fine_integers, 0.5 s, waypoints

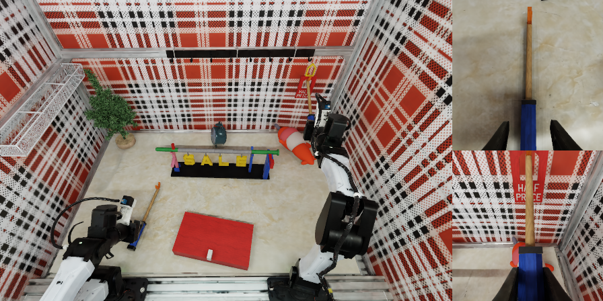R 521 -406 289, 95 -2 -30, -2 -100 0, 24. L 204 276 76, 61 -12 -79, -19 -98 0, 45. Camera -124 -61 882, 65 -1 -76, -1 -100 0
52146,-40568,28883,25200,-253,18517,2390,20352,27593,7632,28964,-2840,10044,4513

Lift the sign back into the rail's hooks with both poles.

54134,-40325,28562,25221,-191,18509,0,20359,27593,7637,28959,-2844,10059,4548
